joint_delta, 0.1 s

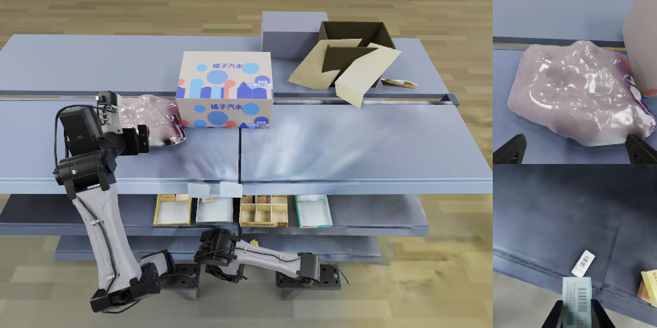R joints 80 169 58 39 36 52, 150 48 -280, 62 12 -78, 33 -94 12, 24. L joints 19 66 101 -69 16 9, 279 281 419, 83 1 -56, 2 -100 2, 92. Camera -169 -17 971, 54 -1 -84, 0 -100 1

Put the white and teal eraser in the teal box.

R547421413518477518476
